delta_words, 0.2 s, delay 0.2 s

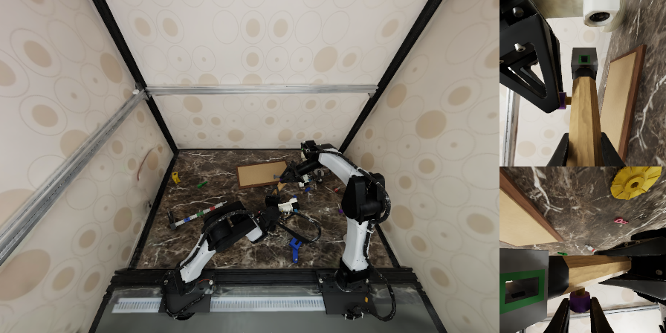R 159 647 451, -77 63 -10, 6 -8 -99, 17. L 129 688 413, 26 2 96, 20 98 -8, 28. Camera 799, 0 77 63, 100 0 0

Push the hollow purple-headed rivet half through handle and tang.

R right 0 tipleft 1 open 10 L right 0 tipaway 0 close 28
